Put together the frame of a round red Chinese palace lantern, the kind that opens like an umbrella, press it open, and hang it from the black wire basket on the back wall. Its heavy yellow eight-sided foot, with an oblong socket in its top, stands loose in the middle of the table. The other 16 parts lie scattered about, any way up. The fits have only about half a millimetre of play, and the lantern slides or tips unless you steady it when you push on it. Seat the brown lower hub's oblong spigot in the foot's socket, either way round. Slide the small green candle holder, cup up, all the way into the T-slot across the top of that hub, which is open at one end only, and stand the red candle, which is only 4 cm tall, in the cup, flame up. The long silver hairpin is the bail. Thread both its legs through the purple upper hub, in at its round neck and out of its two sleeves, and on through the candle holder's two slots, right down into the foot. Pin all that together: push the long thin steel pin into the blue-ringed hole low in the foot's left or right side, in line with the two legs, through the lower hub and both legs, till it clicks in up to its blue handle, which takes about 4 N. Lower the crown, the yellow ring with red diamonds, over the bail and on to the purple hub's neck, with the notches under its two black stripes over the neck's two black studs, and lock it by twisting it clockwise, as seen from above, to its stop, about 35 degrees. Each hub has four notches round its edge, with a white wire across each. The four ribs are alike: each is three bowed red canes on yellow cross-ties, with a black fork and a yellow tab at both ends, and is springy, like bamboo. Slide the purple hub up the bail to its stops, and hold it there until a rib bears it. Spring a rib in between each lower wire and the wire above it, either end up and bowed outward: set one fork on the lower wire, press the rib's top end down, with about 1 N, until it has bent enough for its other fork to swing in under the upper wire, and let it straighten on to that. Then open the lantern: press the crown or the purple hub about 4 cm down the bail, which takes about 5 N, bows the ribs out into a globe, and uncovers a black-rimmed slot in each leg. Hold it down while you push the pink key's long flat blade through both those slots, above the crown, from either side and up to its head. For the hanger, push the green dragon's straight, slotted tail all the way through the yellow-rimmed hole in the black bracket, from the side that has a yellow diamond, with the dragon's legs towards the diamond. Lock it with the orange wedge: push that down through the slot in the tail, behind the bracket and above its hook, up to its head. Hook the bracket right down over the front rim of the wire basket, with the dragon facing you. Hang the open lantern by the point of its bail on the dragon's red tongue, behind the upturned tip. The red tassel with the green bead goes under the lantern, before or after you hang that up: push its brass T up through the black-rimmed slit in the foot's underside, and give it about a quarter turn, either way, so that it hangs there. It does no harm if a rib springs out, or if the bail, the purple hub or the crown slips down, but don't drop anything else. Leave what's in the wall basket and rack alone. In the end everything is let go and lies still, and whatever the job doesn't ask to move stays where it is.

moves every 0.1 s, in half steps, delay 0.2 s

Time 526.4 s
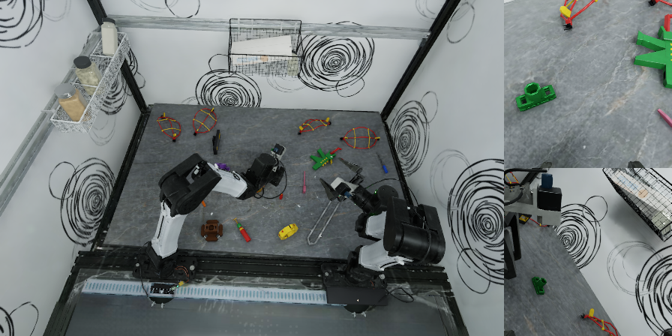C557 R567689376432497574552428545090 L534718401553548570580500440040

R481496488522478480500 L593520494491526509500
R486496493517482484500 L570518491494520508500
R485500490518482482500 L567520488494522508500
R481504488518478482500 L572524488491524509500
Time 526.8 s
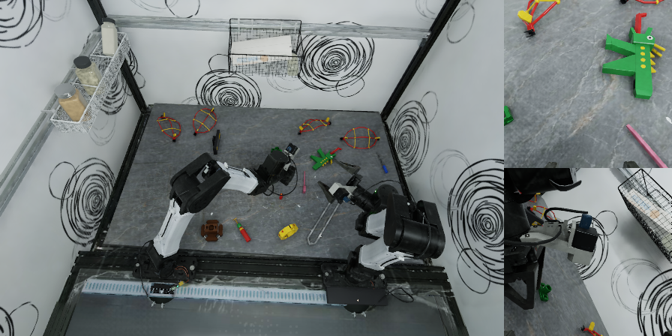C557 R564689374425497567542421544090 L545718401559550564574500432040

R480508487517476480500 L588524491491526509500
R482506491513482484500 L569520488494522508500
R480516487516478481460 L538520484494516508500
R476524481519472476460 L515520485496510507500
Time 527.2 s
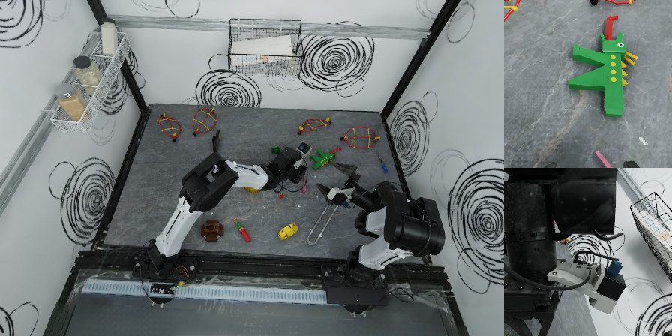C557 R562690372420499559531414541090 L556720402563553557567499426040

R472530481520468474469 L509514491497506505500
R472534481516470477490 L509510496
R474532480514474482494 L509508496
R480526483509480487500 L511506497
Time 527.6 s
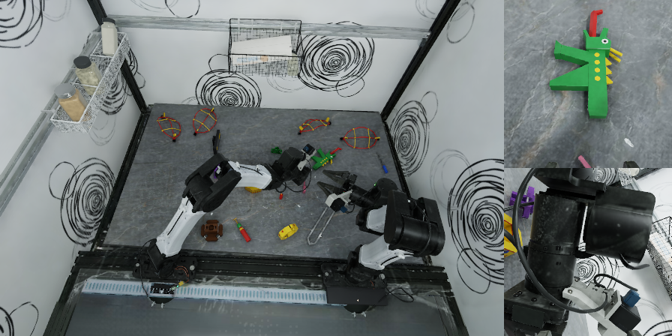C557 R559694370413503550516407534042 L557721400563555554566498425040

R485520485507482490500 L508506497
R486514488506484492500 L506504497
R486514488506484492500 L505502496
R485514485505484494500
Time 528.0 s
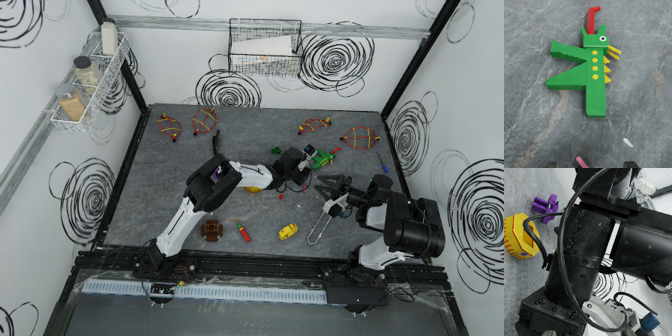C557 R557698369410507544507405531042 L558722400564556553564499424040

R486508488505486496500
R489506487504488497500
R489502490503488499500
R491498491502490501500
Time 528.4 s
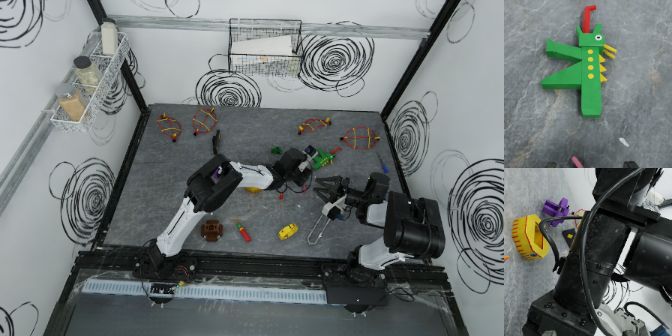C557 R556700368409510540502404528042 L558722399564556553564499423040

R492496494499492502500
R492494494499492502500
R492494494498492504500
R493492496498492504500
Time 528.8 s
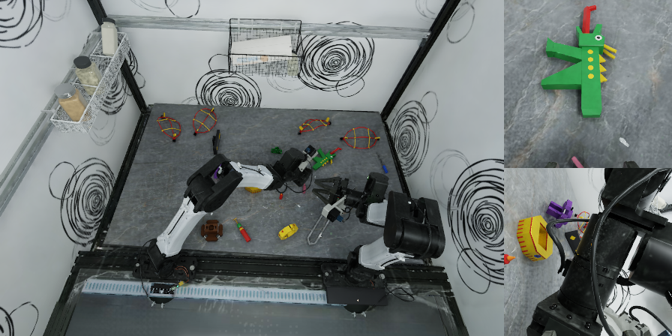C557 R556701367409511539501404527042 L558722399564556553564499423040

R493490496498494504500
R495492497499494502500
R497496496
R499496497
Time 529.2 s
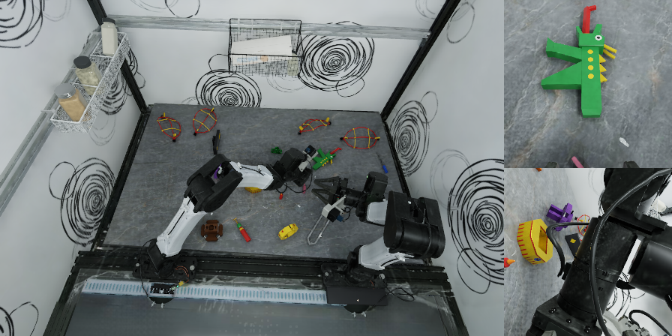C557 R555701367408510537501404528042 L558722399564556553564499423040

hold
hold
hold
hold
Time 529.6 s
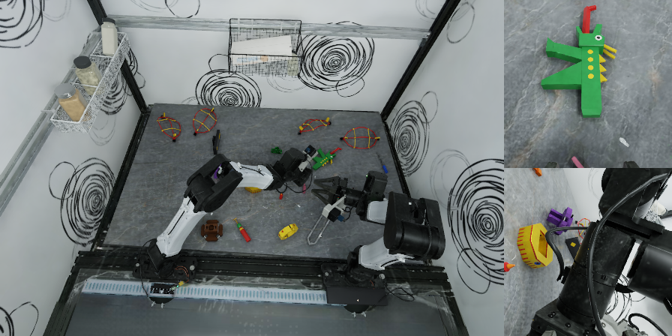C557 R555700366407510536501404528042 L558722399564556553564499423040

hold
L517516520494498508500
L533530535488498514500
L533536535486498518500
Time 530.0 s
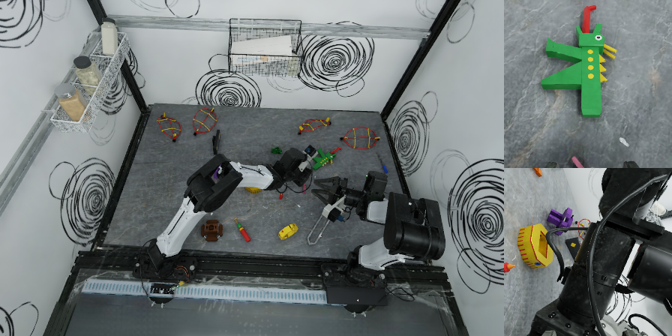C557 R555700366407510536501404528042 L559723400564556553564499423040

L522548523483500520500
L514554512481500524500
L514552512483502520500
L504544505484502519500
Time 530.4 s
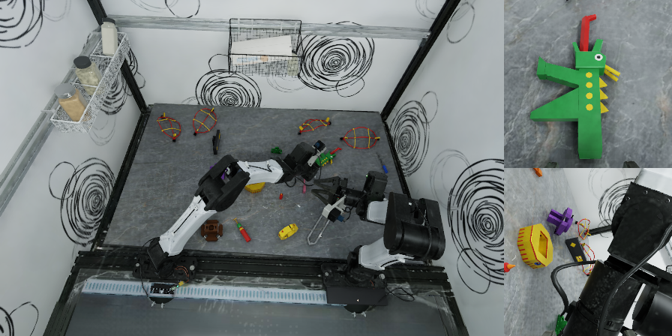C557 R555700366407510536501404528042 L568725406561561550564500423040

L498542499487500516500
L497536501490500511500
L499530502494500508500
L500528504495500506500
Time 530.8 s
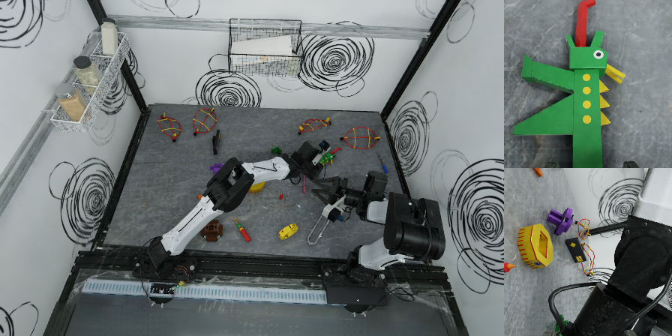C557 R555700366407510536501404528042 L570730408558567547564500423040

L502522505495500504500
L502518505
L500516504
L500516504
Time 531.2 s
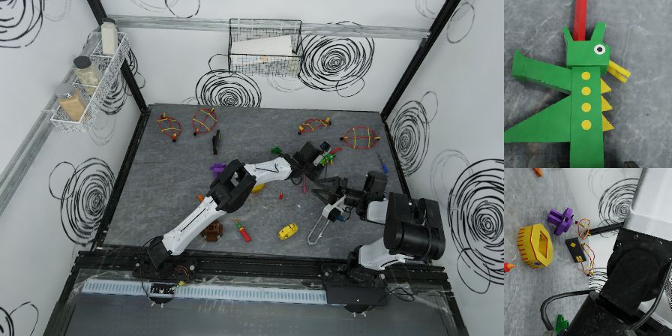C557 R555700366407510536501404528042 L572733409557568547564500423040

L498512504
L497510501
L494510499
L494510499
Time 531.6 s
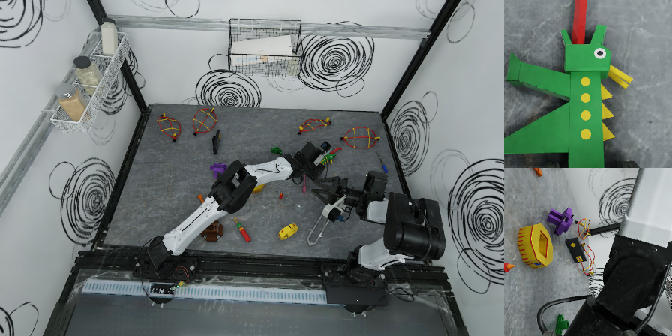C557 R555700366407510536501404528042 L572734410557568547564500423040

L494510499
L494510499
L494510499
L494510499
L494510499
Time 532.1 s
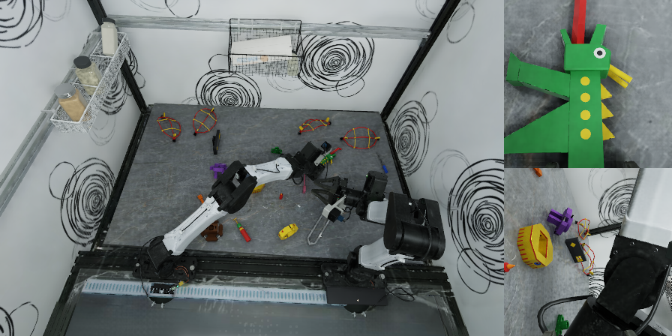C557 R555700366407510536501404528042 L572734409557568547564500423040

L494510499
L494510499496500503460
L494510499496500503460
L496508498496500503481
L497508496498500504480
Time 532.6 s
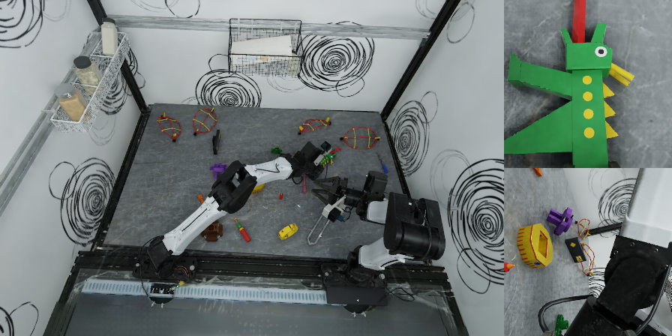C557 R555700366407510536501404528042 L572734410557568546564499423020

L497508496498500504480
L496508498
L496508498
L497508496
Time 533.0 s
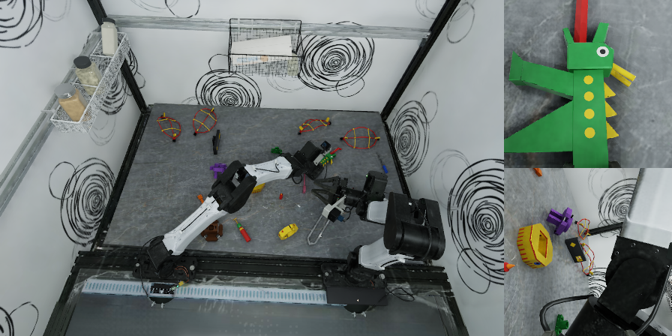C557 R555700366407510536501404528042 L572734410557569546564499423020

L497508496
L496508498
L496508498
L496508498
L496508498
L498508499
L498508499
L497508496
L496508498
L496508498
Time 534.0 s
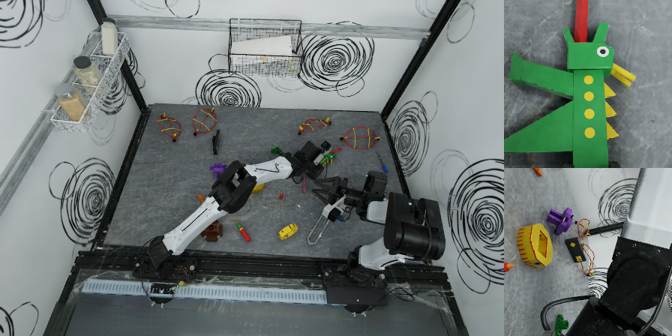C557 R555700366407510536501404528042 L572734410556569546564499423020

R486494511 L489484494497502501490
R473486522 L481460493497506501490
R475490518 L456452481496516500490
R486498513 L433440472492526498490
R498504508495506502500 L429434472493528496490
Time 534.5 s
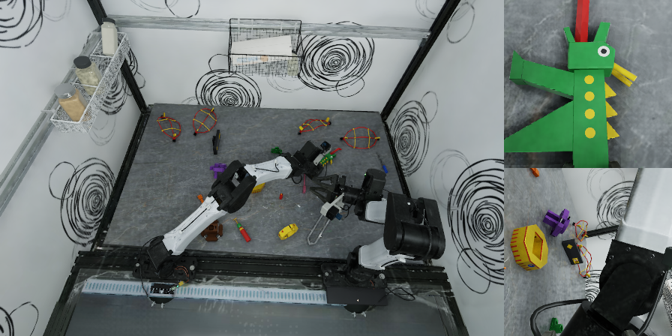C557 R551698368407509534500403525042 L570734409557570544562499422020

R498508504495504502500 L433424477496532491490
R497512501495502502500 L439416475497534487490
R497516496493502501500 L442410472501536485490
R497514494493500501500 L445400471502538483490
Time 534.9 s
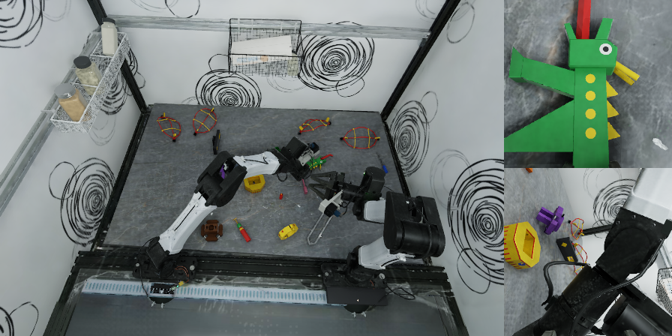C557 R552697370407509537500403524042 L555733404558576529552493415020

R498510495 L445392471503538481490
R497506496 L449386472504538479490
R499506497 L448380473506540476490
R499504497 L452374475508542472490
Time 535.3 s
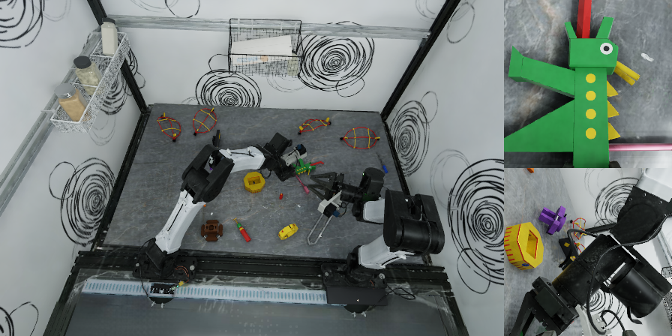C557 R551698369407509537501403526041 L542731398561578514540485410020

L456368477510542472490
L454366476511542470490
L451368472511542470490
L450374470510542472490
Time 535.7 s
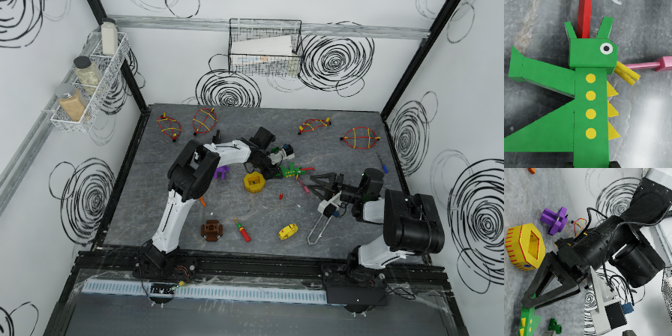C557 R551698369407509536501404527041 L530726394564577499526477406020

L447380468509542473490
L446384465509542473490
L451386468509540473490
L471388478514532473490
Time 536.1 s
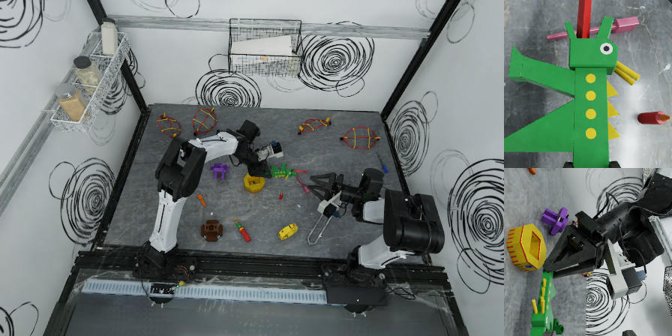C557 R551699369407510536501404528041 L518720389565574484510470405020

L481388485517528471490
L486392488517526471490
L486394493516522473490
L489398499518518473490
